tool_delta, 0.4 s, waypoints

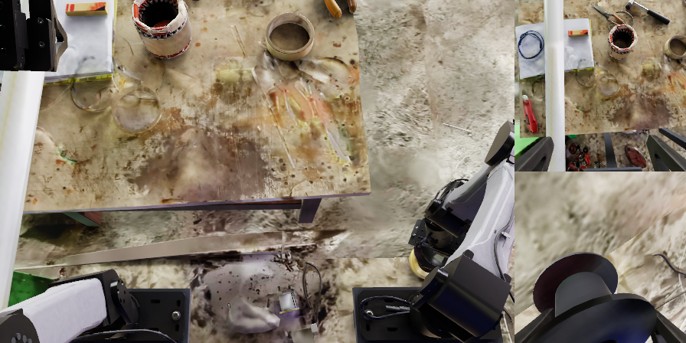R 426 1139 178, 32 93 -19, 81 -38 -45, 85. L -267 391 284, 1 87 50, 100 1 -3, 92. Camera 711, -3 95 32, 100 3 0

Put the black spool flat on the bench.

R514527347500500487460 L500500500
